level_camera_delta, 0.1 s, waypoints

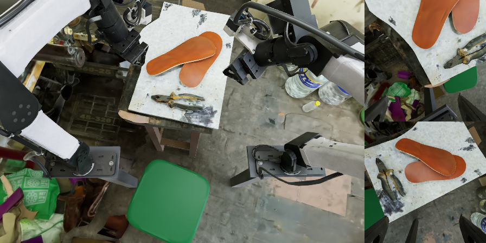R 140 525 361, -45 80 40, 63 -4 78, 92. L -154 539 395, 11 99 7, 78 -4 -63, 92. Camera 716, -1 94 34, 100 1 0

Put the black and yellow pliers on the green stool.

R404559483501462505500 L565559566494533512500
